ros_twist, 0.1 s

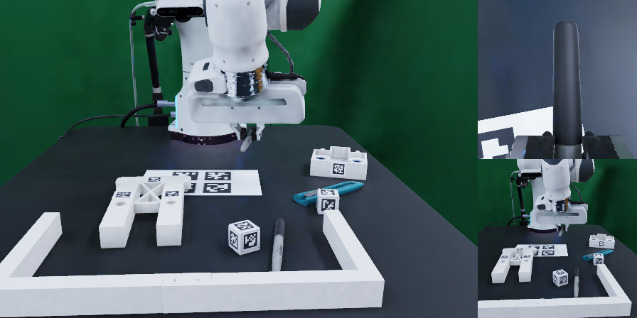R 271 69 79, -43 15 -89, 26 97 4, 11. Camera 1059 -27 279, -95 9 -30, 10 100 1

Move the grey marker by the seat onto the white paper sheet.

twist: {linear: {x: 0.248, y: -0.017, z: -0.024}, angular: {x: 0.02, y: 0.00, z: -0.61}}
gripper: {position: 0.006}
